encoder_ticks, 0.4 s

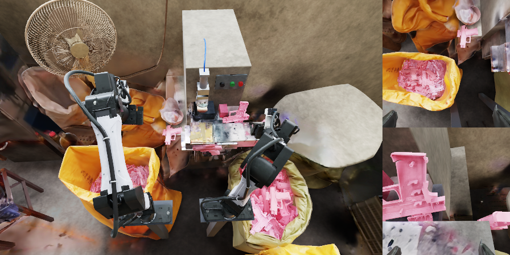R joints -43 97 46 9 -45 -19, 370 -354 64, 87 15 -47, 7 -98 -20, 70. L joints 12 77 99 -83 6 12, 279 212 275, 49 1 -87, -2 -100 -3, 92. Camera -176 1 888, 55 -3 -84, -5 -100 1
1558,3151,2569,2151,1538,1830,70,2182,2927,3176,1098,2111,2187,92

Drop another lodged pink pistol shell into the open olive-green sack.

1641,3141,2571,2222,1602,1934,70,2182,2927,3176,1098,2111,2187,92
